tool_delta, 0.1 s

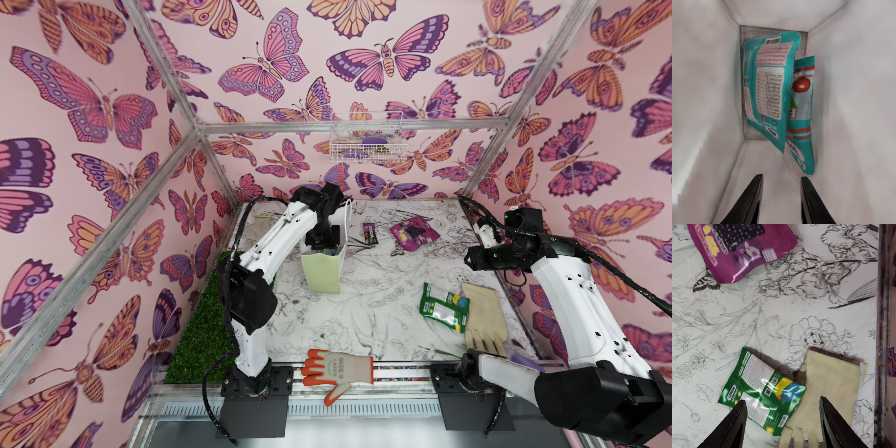R 418 585 333, 0 91 41, 100 -1 1, 50. L -36 604 392, 10 99 10, 100 -9 -3, 27. Camera 797, -1 77 63, 100 1 0

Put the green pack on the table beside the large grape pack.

R500500500500500500499 L489505460496509490501
